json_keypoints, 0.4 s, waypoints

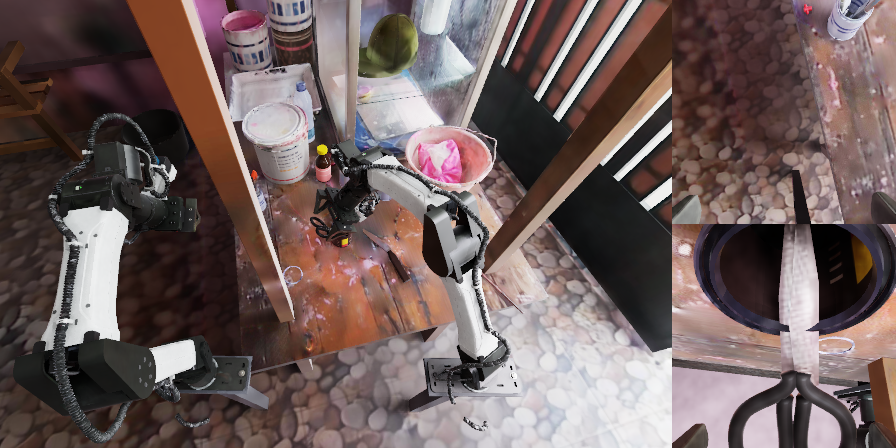R 348 38 110, -19 58 -80, -92 -40 -7, 86. L 275 358 241, 47 2 -88, 1 -100 -2, 93. Camera -129 -5 826, 56 1 -83, 1 -100 -1
{"right": {"points": [370.3, -31.0, 206.0, 396.4, 58.9, 114.3, 299.8, 17.2, 106.6]}, "left": {"points": [219.3, 355.2, 347.3, 275.9, 301.8, 240.0, 274.8, 414.3, 242.5]}}

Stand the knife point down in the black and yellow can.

{"right": {"points": [370.4, -58.4, 238.7, 391.2, 31.4, 149.4, 310.5, -8.9, 136.5]}, "left": {"points": [219.3, 355.0, 347.5, 275.9, 300.8, 240.2, 274.8, 414.8, 242.6]}}
